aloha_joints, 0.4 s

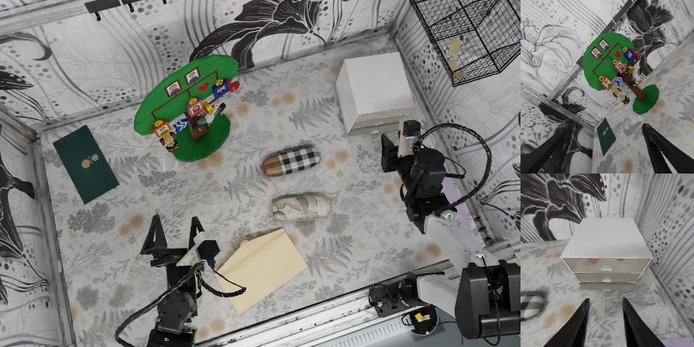R joints -12 76 29 22 -4 -1, 378 -376 135, 90 -13 -42, -15 -99 -1, 44. L joints -30 48 23 24 -19 44, 307 194 264, 98 -18 -1, -13 -69 -72, 91. Camera 116 69 1112, 27 -9 -96, -31 -95 0
[-0.528, 0.836, 0.402, 0.413, -0.330, 0.766, 0.99, -0.211, 1.327, 0.513, 0.379, -0.063, -0.017, 0.48]

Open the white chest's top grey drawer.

[-0.528, 0.836, 0.402, 0.413, -0.330, 0.766, 1.00, -0.220, 1.343, 0.529, 0.394, -0.075, -0.031, 0.48]
